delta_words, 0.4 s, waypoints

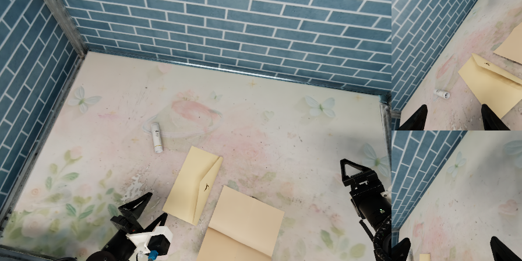R 389 623 160, -3 52 86, 55 72 -42, 93. L -98 622 81, 57 29 77, 45 68 -58, 68. Camera 763, 0 91 42, 100 0 0

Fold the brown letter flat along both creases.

R left 5 up 20 away 12 tipaway 4 cw 1 tipleft 15 L right 42 up 9 near 43 tipaway 5 cw 10 tipleft 7 close 2
